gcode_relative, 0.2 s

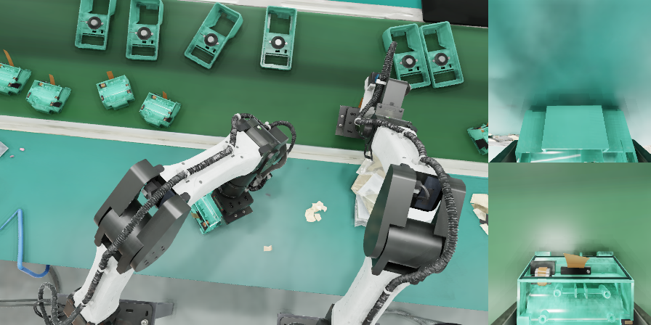R 492 -298 21, 51 -3 -86, -6 -100 0, 79. L 253 25 34, -25 33 -91, -80 -59 1, 79. Camera 66 -42 865, 33 2 -94, 9 -100 1

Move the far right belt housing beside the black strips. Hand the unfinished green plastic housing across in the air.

T1 G91 G1 X-3.0 Y1.0 Z-0.6 A0.0 B0.9 C0.0 S66.4
T2 G91 G1 X-0.1 Y-0.2 Z1.3 A-0.4 B0.1 C-0.5 S67.2
